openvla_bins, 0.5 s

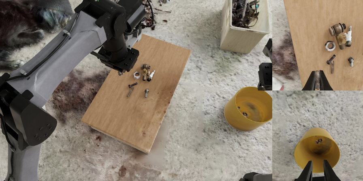R 385 -12 620, 4 34 94, 100 5 -6, 21. L -42 -69 641, 9 35 93, 88 41 -24, 9. Camera 723, -1 -46 -89

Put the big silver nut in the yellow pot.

105 106 133 131 107 81 91 85 117 131 129 117 109 10
